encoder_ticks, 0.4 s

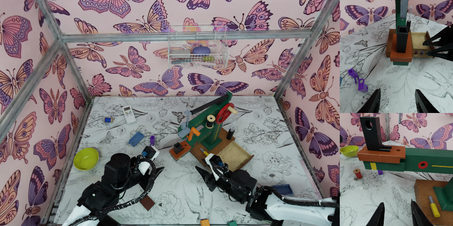R joints 53 68 13 43 9 0, 226 -43 152, 70 68 -22, 70 -71 3, 36. L joints -31 37 29 -21 15 9, 207 128 202, 60 -67 -45, -75 -67 0, 50. Camera -108 70 880, 64 1 -77, 0 -100 -2
2646,2823,2192,2532,2149,2045,36,1695,2464,2378,1813,2221,2150,50

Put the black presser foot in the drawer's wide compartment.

2771,2930,2234,2742,2321,2049,37,1697,2457,2402,1779,2240,2161,50
